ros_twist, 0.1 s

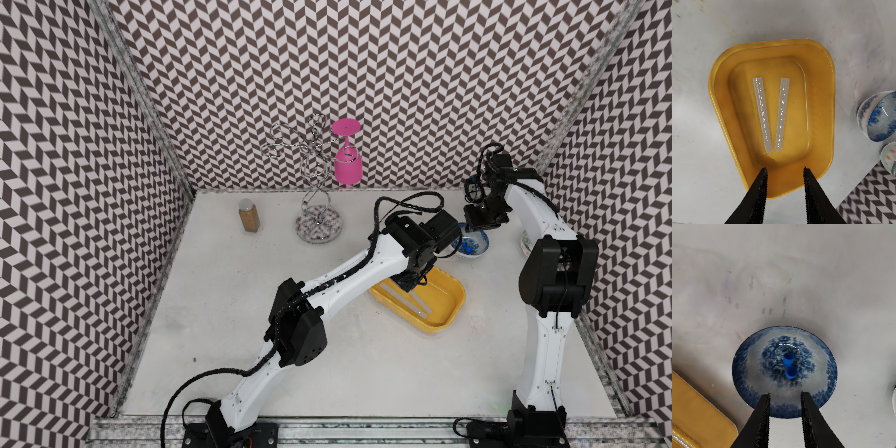R 494 -304 104, 21 7 -97, 19 -98 -3, 27. L 321 -98 147, 31 -14 -94, 65 -69 32, 30. Camera -111 68 878, 63 1 -78, 0 -100 -1

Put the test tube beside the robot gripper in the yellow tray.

right_twist: {linear: {x: 0.000, y: 0.000, z: 0.000}, angular: {x: 0.00, y: 0.00, z: 0.00}}
right_gripper: {position: 0.027}
left_twist: {linear: {x: 0.035, y: 0.068, z: 0.093}, angular: {x: -0.09, y: -0.20, z: -0.22}}
left_gripper: {position: 0.035}
